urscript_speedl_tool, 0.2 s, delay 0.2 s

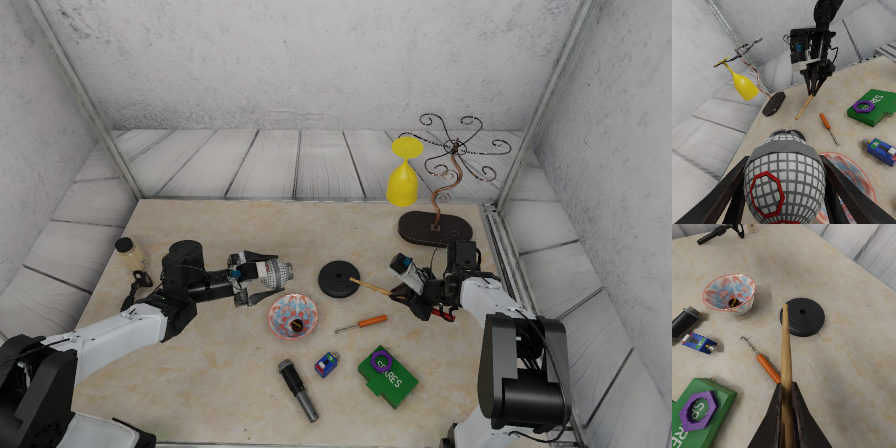R 135 786 470, -70 63 34, 44 0 90, 11. L -135 684 461, 91 22 36, 23 47 -85, 64. Camera 895, 0 75 66, 100 1 0

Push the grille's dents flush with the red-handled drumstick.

speedl(in_tool([-0.106, 0.052, 0.003, -0.36, -0.01, 0.32]), a=5) # right
rq_move(255) # right
speedl(in_tool([0.000, 0.000, 0.000, 0.00, 0.00, 0.00]), a=5) # left
rq_move(113) # left
